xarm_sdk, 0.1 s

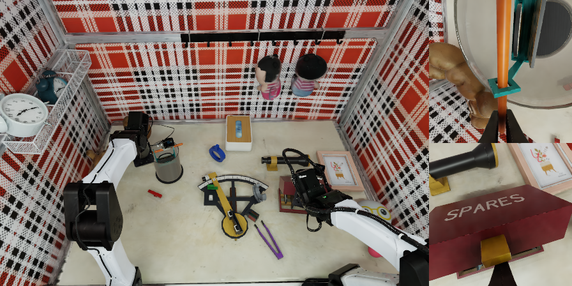R 289 -271 103, 56 -26 -79, -38 -92 4, 0. L 444 319 155, 45 17 -87, -82 -30 -48, 7. Camera -124 52 898, 64 0 -77, -1 -100 -1
right.set_servo_cartesian([288.9, -270.9, 103.4, 177.3, -37.8, -20.8])
right.set_gripper_position(0)
left.set_servo_cartesian([444.5, 318.6, 155.1, -151.0, 0.4, -69.5])
left.set_gripper_position(64)

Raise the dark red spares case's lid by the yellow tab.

right.set_servo_cartesian([295.9, -270.5, 110.5, 179.0, -38.5, -22.3])
left.set_servo_cartesian([438.7, 316.7, 155.2, -151.2, 0.6, -70.1])
left.set_gripper_position(0)
